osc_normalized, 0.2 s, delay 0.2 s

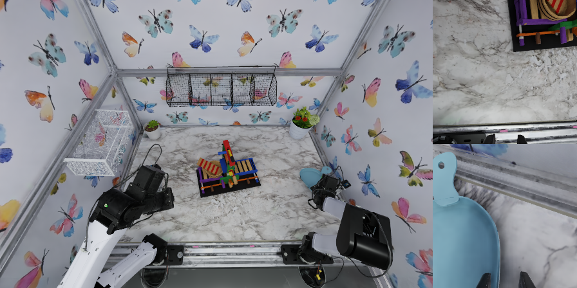R 262 -466 35, 48 -54 -69, -86 -43 -26, 23. L 137 232 261, 43 -23 -87, 8 -95 29, 18. Camera -117 68 881, 63 0 -78, -1 -100 0

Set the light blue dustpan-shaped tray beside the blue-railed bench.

[0.029, -0.021, -0.032, -0.005, 0.001, 0.006, 0.54, 0.000, 0.000, 0.000, 0.000, 0.000, 0.000, 0.61]
